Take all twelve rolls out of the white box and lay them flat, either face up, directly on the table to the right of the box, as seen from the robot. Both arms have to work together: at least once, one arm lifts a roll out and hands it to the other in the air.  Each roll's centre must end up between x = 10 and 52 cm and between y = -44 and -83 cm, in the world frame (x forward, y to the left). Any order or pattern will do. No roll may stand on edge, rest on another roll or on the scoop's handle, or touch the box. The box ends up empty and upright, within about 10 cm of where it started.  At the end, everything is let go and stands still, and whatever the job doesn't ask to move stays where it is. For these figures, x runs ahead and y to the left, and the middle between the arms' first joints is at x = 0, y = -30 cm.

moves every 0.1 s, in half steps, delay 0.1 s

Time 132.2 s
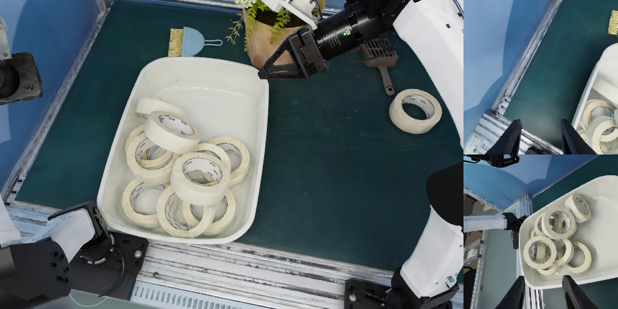C561 R511607344417555492527553580037 L408619348478582553595505531042

R438470455494472522500 L512546488480496481500
R437492477491478516500 L512546488478496482500
R436512498488482510500 L512546488478496482500
R448514504489486506500 L512546488481496483500
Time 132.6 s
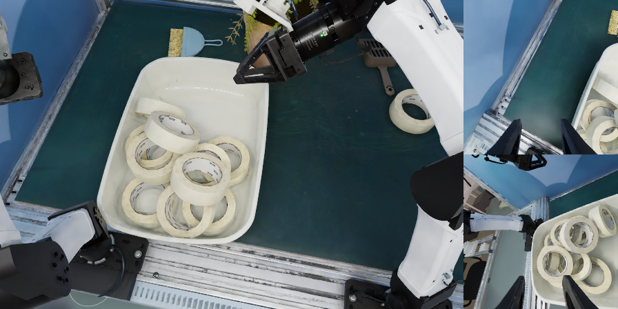C561 R499605340414547480511555583037 L408619348478582553595505531042

R450528514488490502500 L512544486481496483500
R455536519488496500500 L512544486481496483500
R452542525487498498500 L512546488478496482500
R461534518489498498500 L512546488480496481500
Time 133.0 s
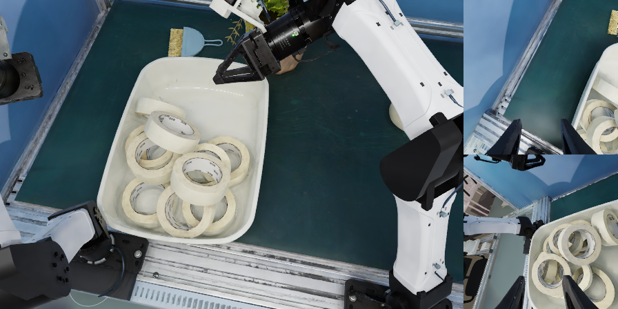C561 R492611345415547475509558581037 L408619348478582553595505531042

R459540520489498498500 L512546488480496481500
R457546520491498496500 L512544486481496483500
R452552524491500496500 L512546488478496482500
R460546516491500494500 L512546488478496482500
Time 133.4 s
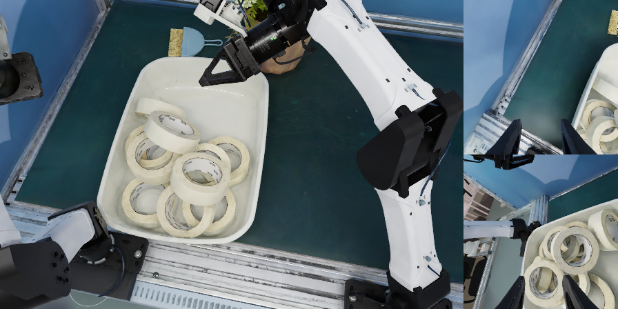C561 R485619350416547473508560579037 L408619348478582553595505531042

R467546506490500492500 L512544488480496481500
R470536502492500491500 L512544486481496483500
R473534499492502491500 L512544486481496483500
R475534497492502491500 L512544488481496483500
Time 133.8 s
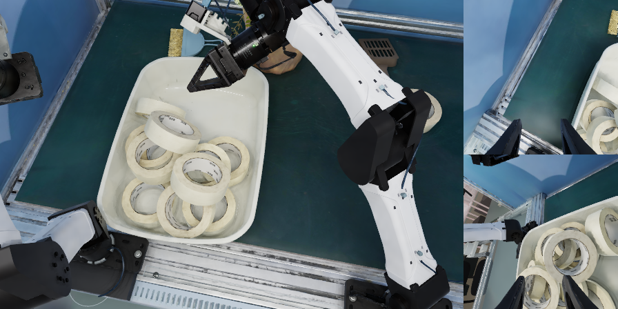C561 R481625351417548471510563577037 L408619348478582553595505531042

R479532496492502491500 L512546488480496481500
R481532497490502492500 L512546488480496481500
R487528498493500493500 L512546488478496482500
R489524496493500493500 L512546488478496482500
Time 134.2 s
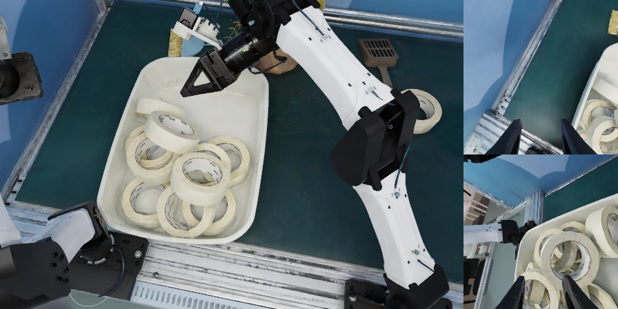C561 R477629352419550470512564576037 L408619348478582553595505531042

R490516492493500493500 L512546488481496483500
R489516486493500493500 L512544486481496483500
R487518484490500492500 L512544486481496483500
R489520486490500492500 L512546488480496481500
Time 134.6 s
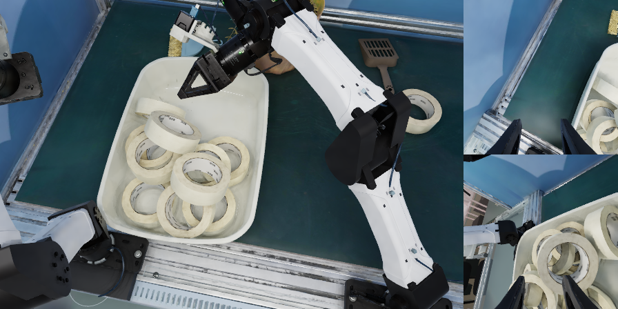C561 R476630351419550470512564576037 L408619348478582553595505531042

R494518489493502493500 L512546488478496482500
R498514490493502493500 L512546488478496482500
R500510492495502493500 L512544488481496483500
R498494492 L512544486481496483500
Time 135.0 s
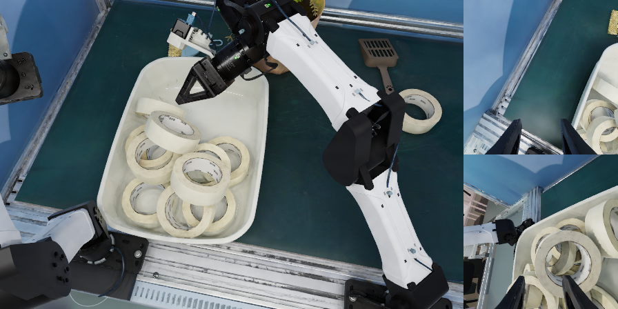C561 R475634351420552469514566574037 L408619348478582553595505531042

R498492490 L512544486481496483500
R500494490 L512546488480496481500
R500496490 L512546488480496481500
R500496490 L512546488478496482500
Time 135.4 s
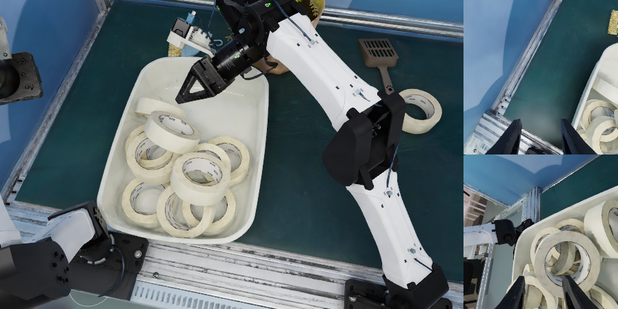C561 R475633351420552469514566574037 L408619348478582553595505531042

R500496490 L512546488478496482500
R500496490 L512546488481496483500
R500496490 L512544486481496483500
R500494490 L512544486481496483500
R500494490 L512546488480496481500
R501494494 L512546488478496482500
R501494496 L512546488478496482500
R502494498 L512544488481496483500
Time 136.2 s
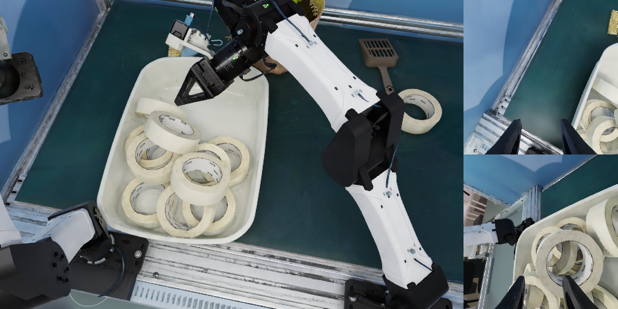C561 R475634350421553468515566573037 L408619348478582553595505531042

R502492498 L512544486481496483500
R502492498 L512544486481496483500
R502492498 L512546488480496481500
R502494498 L512546488480496481500
R502494498 L512546488478496482500
R502494498 L512546488478496482500
R502494498 L512546488481496483500
R502496498 L512544486481496483500
R502496498 L512544486481496483500
R499498496500500500525 L512546488478496482500
